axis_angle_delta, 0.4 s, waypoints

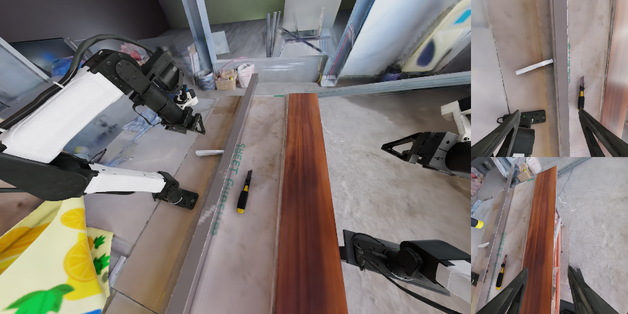R 216 -290 238, 64 33 -70, 10 -93 -35, 57. L 194 297 231, 25 -17 -95, -3 -99 16, 82. Camera -82 3 551, 51 27 -82, 29 -95 -13

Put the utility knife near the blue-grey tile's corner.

right position: -3.1 7.7 -3.3; rotation: 0.98 0.02 0.19 20.4; gripper: 5.7
left position: -8.0 -11.7 -6.9; rotation: 0.39 0.85 -0.36 11.3; gripper: 8.2
